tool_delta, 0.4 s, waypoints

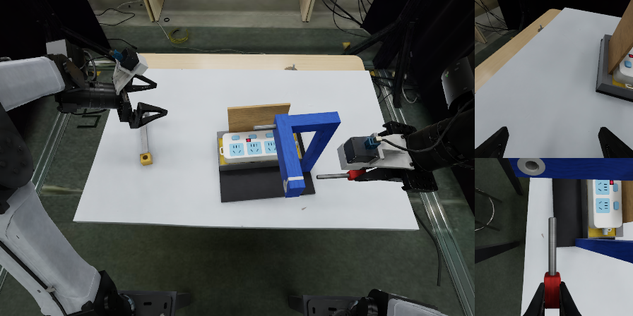R 211 389 171, -43 90 7, -5 -11 99, 15. L -202 464 406, 80 49 35, 41 0 -91, 94. Camera 574, -1 89 46, 100 1 0

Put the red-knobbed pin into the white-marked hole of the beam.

R524492493502503495485 L500500500500500500501
